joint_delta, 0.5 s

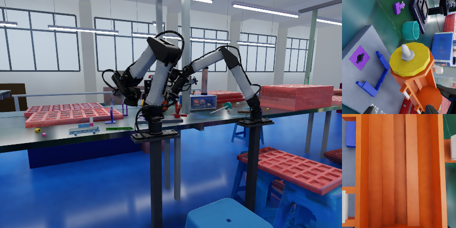R joints 51 120 95 -32 0 -27, 335 102 106, 35 42 -83, 93 -27 26, 68. L joints 25 67 29 -10 51 -39, 299 303 134, 71 -53 -47, 25 -42 87, 44. Camera -882 649 288, 89 -42 -18, -43 -90 0

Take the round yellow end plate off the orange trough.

R491468452514496495460 L500500500500500500501
